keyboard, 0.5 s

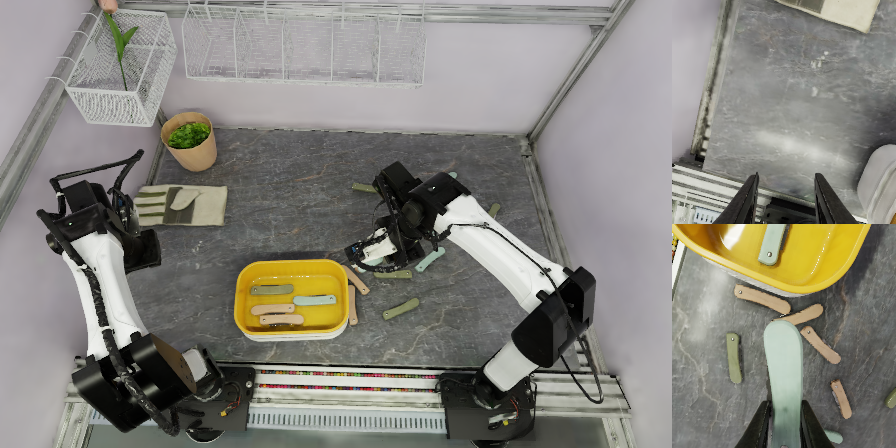R 120 750 336, -23 97 -1, -39 -8 92, 23. L -377 744 319, -7 97 23, 96 0 29, 40. Camera 936, 2 88 48, 100 -2 0

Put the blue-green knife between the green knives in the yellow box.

R> a120 f29 s16 i2 e14 l5 x18 L> x1
